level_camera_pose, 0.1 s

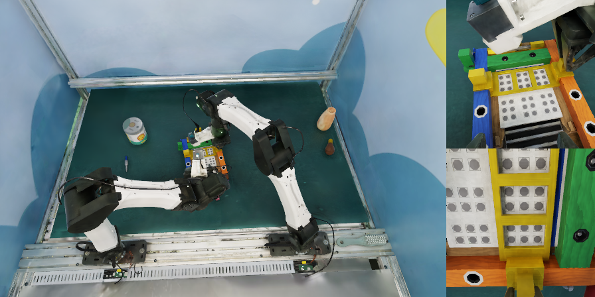R -14 866 565, -2 100 -1, -21 1 98, 12. L -78 832 448, -4 48 87, 100 0 4, 54. Camera 946, 0 84 54, 100 0 0
R496716391498600499479501598012 L481708362496548587600500504054

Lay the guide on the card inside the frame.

R496716391498600499479501598000 L480708362496548587600499505053
